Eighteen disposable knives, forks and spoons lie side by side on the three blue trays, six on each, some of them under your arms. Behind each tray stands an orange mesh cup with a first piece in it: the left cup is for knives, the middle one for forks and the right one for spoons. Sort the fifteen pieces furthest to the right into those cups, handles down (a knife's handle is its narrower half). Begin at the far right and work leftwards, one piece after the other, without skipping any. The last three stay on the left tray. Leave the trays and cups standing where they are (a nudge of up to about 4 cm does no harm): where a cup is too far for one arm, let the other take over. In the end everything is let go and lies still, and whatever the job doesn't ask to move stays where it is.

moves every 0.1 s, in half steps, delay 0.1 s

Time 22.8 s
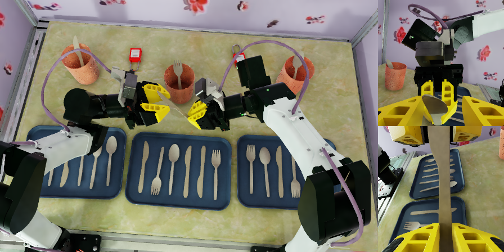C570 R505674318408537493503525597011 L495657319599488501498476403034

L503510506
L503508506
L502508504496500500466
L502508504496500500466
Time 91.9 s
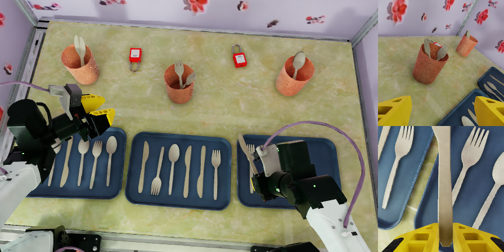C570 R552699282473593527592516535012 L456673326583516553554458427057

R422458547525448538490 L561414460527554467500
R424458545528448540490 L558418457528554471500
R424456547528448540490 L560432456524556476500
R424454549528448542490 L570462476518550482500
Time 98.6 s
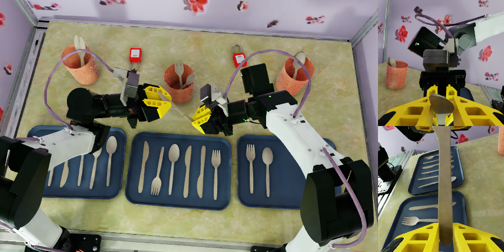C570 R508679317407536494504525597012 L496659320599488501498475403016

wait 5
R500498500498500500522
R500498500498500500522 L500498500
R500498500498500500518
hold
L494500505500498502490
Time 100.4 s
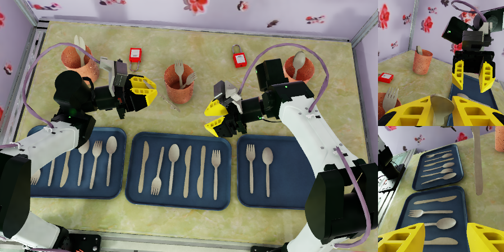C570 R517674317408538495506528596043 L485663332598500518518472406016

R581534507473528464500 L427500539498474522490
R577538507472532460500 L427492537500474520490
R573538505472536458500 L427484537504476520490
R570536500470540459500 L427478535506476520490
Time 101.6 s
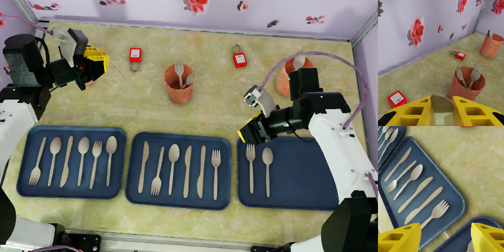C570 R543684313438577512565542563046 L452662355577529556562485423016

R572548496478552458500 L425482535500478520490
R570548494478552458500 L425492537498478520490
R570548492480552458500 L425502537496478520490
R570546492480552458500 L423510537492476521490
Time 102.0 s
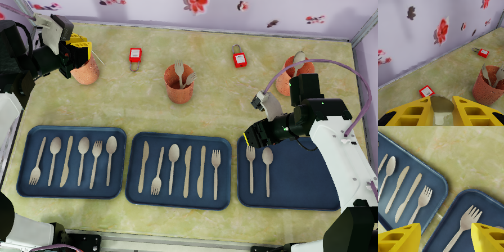C570 R550689310454588514583536542046 L441657362566536566572495431016

R569544490482552457500 L421508537492476521490
R563546486480550456500 L421506539492474519490
R556550479478548456500 L421508539491474517490
R559544481482548455500 L428516543491476511490
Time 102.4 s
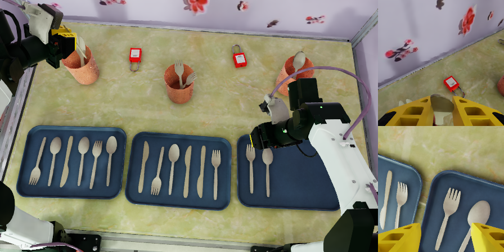C570 R557694307472595512595525519046 L430658369552545572580502441016

R565538482484552455500 L434522546493478507490
R565538484484548457500 L451544539488482501490
R557540483484542459500 L466562527486486497490
R540548478481528468500 L479572516481488494490
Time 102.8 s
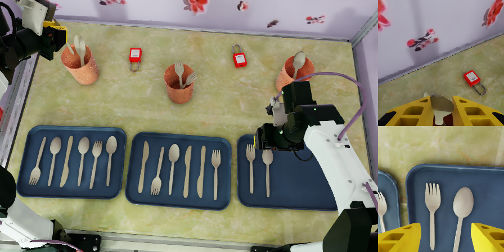C570 R562696305488599510599512498046 L422663376542551575586504449016

R526558476476516474500 L485574511481490490490
R520554480478508480500 L489552507485492489490
R520546482482506482500 L494552503487494489490
R523532484486504483500 L496550500487494489490
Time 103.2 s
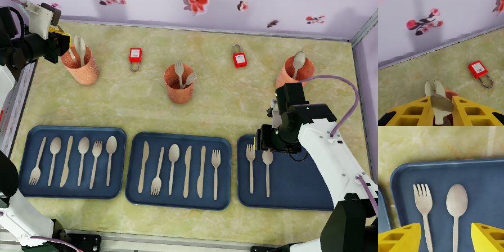C570 R563700304495600506599506490046 L420673378539557572588499453016

R523528484489504485500 L498552500487494489490
R523528484489502485500 L500548500489496491490
R523528484489502485500 L500546498489498491490
R519524486489502487500 L502542496491498491490
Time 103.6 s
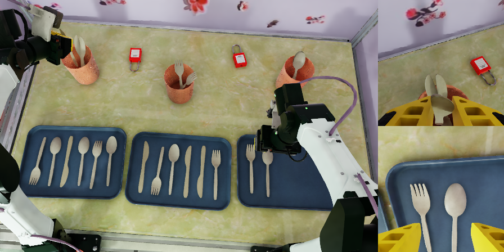C570 R563701304496600505599504489046 L419677378538560571589497455016

R513516491493502491500 L501542494491498491490
R508506495497500494500 L501542494491498491490
R504500496 L501544494491500491490
L504540496491500491490
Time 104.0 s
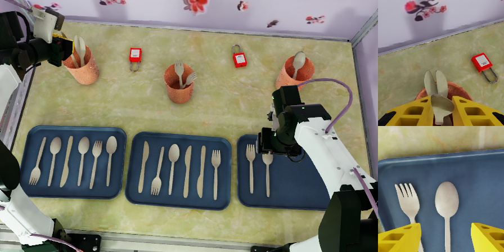C570 R566704302502600501599498488046 L419680378538562569589495456016

L503540494491500491490
L503538494491500491490
L503532494493500491490
L503528494493500491490
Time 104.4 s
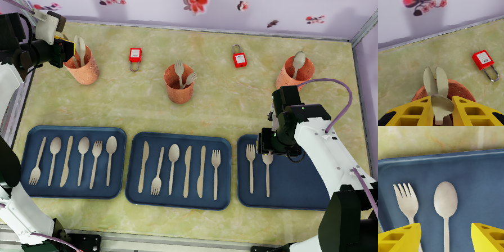C570 R566704302502600501599498489046 L419683378538563568589494456016

L503524492495500490490
L503522492495500490490
L505522491495500490490
L503522494495500490490
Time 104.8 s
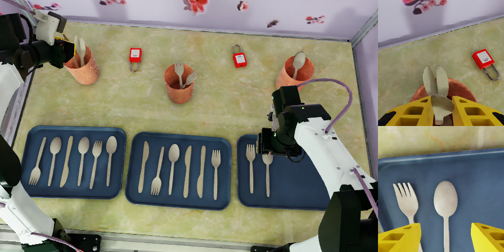C570 R566704302502600500599498489046 L419684378538563567589493456016

L506518495497500492490
L506506499499502494490
L506498503504502496490
L505492506506502497490
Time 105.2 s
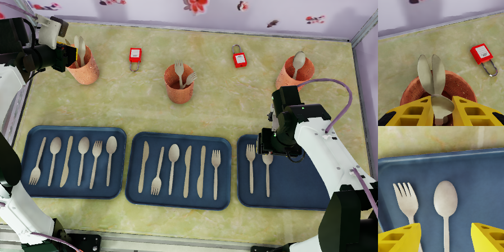C570 R566704302502600500599498489046 L419687377539565565590489457016

L503494506
L500496502
L500496502
hold
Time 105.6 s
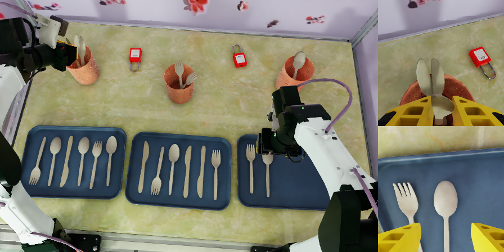C570 R566704302502600500599498489046 L420687377540563566589489456016

hold
hold
R502518500 L498498498500500500523
R506536499 L498498498500500500523
R506556501 L500498498500500500518
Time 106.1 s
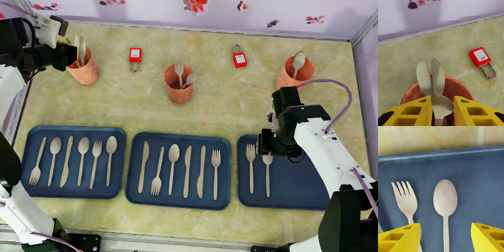C570 R566705301502600499599497489046 L420687377540563566589489456028

R507564515
R506560524508500501500
R506552528506500501500
R505540528506500499500 L497490492
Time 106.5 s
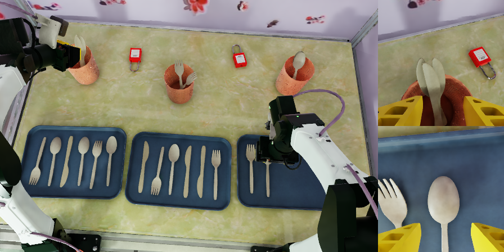C570 R566712298503600497599497489046 L420687377540563566589489456037

R504532526506500499500 L495482484498502500500
R506528520 L485458469498500502500
R505526516 L474432456500498502500
R505522516 L472426454
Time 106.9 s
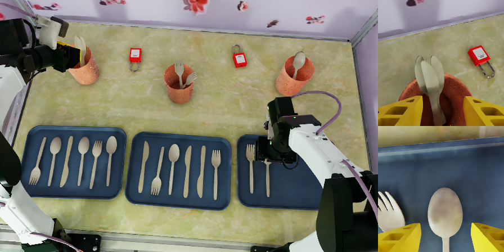C570 R566715300502600499599497489046 L420687377541563566589488456037

R505522516 L476428438507492505513
R505522514 L485446425505486508513
R505522512 L494474412503482510508
R507520511 L489480423507476511500
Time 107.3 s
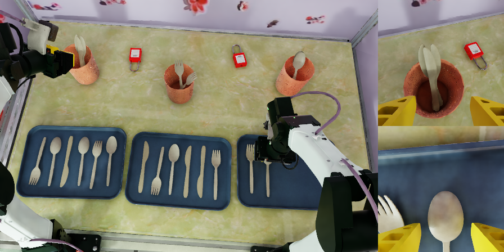C570 R566716300502600499599498489046 L417681367538564567590489459049

R505518512 L490484433509476513500
R505518514 L490486439509474511500
R505518512 L499490444509476511500
R505514512 L503494444509478511500
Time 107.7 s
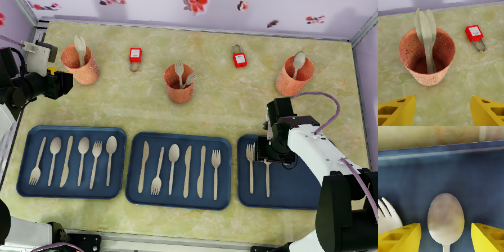C570 R566717300502600499599497489046 L417684353530566569594491468050

R505510510 L503496446509480511500
R503510508 L501496446509480509500
R503510508502500500460 L501498446509480509500
R503510508502500500460 L503500446509480509500
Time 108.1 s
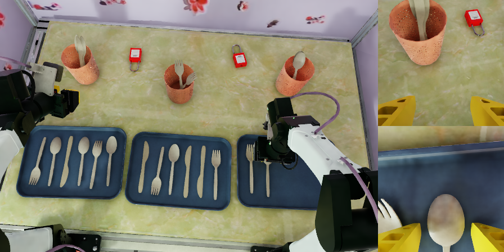C570 R566717301502600499599498489039 L419689342524568570596493474050

R507510505500500498470 L503502447509480509500
R506510503500500498470 L503506447509482509500
R506498503500500498470 L507506449509488507500
R506488503 L512504455509492507500
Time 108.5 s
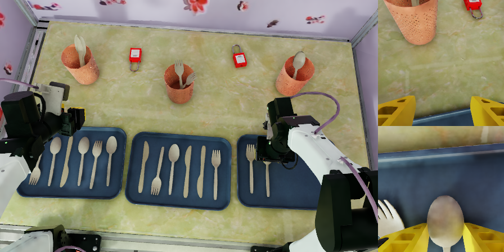C570 R566717301501600499599499489031 L422694331519569570598495478050

R507486505 L507494471509496505500
R507472505 L503486488509496505500
R505460508 L496482496509494505500
R505452506 L498484498509496505500
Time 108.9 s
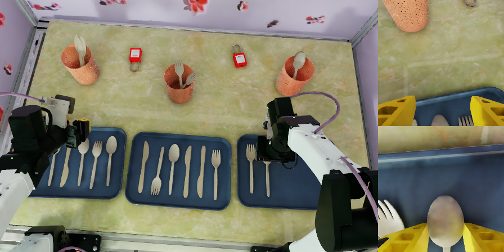C570 R566717301501600500599499489031 L425696325519569570597495478050

R504446504 L498486496509496505500
R506454497 L496484500509496505500
R506452497 L494482503509494505500
R506450497 L493478507509494505500
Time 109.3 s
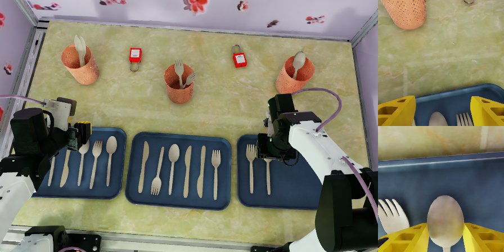C570 R566714302501600499599499489031 L426697323520569569597495477050

R506446499 L493478507509494505500
R504444502 L493480507509494505500
R506442499 L493478507509494505500
R506444501506500497490 L492482505508496503500
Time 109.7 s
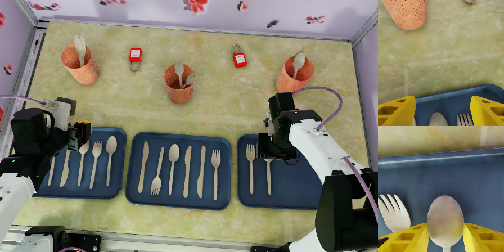C570 R566713302501600498599499489031 L426697323519569570597496478050

R504448502506500497490 L494488505504496502500
R504450502508500499490 L496494502
R504452502508500499490
R504454502508500499490
